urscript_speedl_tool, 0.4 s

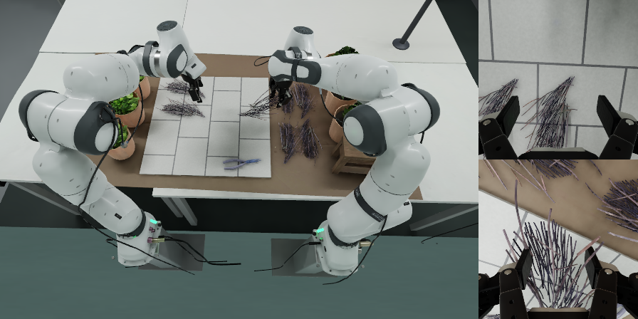R 157 935 764, -16 98 -8, 44 0 -90, 57. L -173 899 775, 18 98 1, 1 0 -100, 87. Camera 1036, 0 89 45, 100 0 0

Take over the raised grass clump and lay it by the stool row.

speedl(in_tool([0.033, 0.053, -0.002, -0.07, 0.00, -0.34]), a=5) # right
rq_move(206) # right
speedl(in_tool([-0.115, -0.028, -0.002, -0.05, 0.01, 0.23]), a=5) # left
rq_move(1) # left
